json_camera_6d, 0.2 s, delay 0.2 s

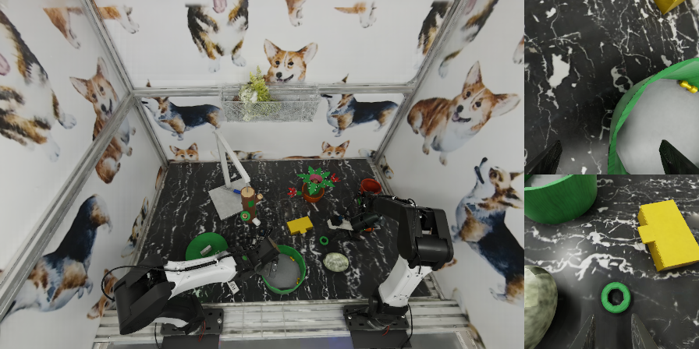R 286 246 900, -69 53 49, -11 -75 65, 31. L 0 322 833, 22 29 93, 95 16 -28, 90. Camera 893, -1 -66 -75
{"right": {"position": [0.286, 0.246, 0.900], "rotation": [-0.711, -0.400, -0.578, -0.113, -0.747, 0.655], "gripper": 0.031}, "left": {"position": [0.000, 0.322, 0.833], "rotation": [0.230, -0.945, 0.234, 0.947, 0.162, -0.276], "gripper": 0.090}}

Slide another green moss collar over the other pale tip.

{"right": {"position": [0.286, 0.246, 0.900], "rotation": [-0.711, -0.400, -0.579, -0.113, -0.747, 0.655], "gripper": 0.032}, "left": {"position": [-0.008, 0.300, 0.793], "rotation": [0.264, -0.949, 0.172, 0.921, 0.194, -0.339], "gripper": 0.090}}
